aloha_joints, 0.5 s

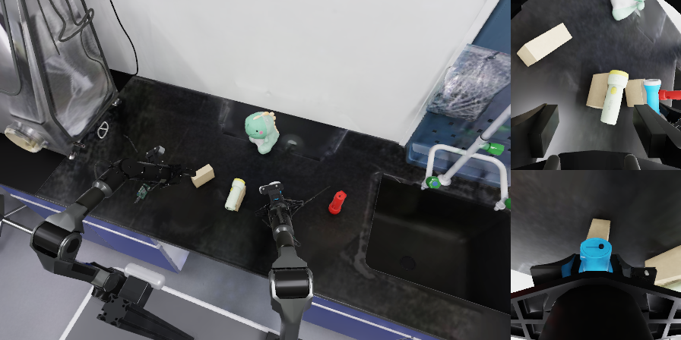R joints 22 110 -71 -11 21 -1, 448 -137 93, 56 15 -81, -48 86 -17, 34. L joints -2 86 -65 -40 45 -5, 378 190 212, 51 -48 -72, 22 -73 65, 70. Camera -68 -240 1154, 50 19 -84, 35 -94 0
[-0.040, 1.503, -1.140, -0.698, 0.793, -0.088, 0.81, 0.387, 1.916, -1.232, -0.201, 0.362, -0.010, 0.39]

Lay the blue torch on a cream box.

[-0.040, 1.503, -1.140, -0.698, 0.793, -0.088, 0.82, 0.386, 1.940, -1.202, -0.224, 0.313, 0.014, 0.00]
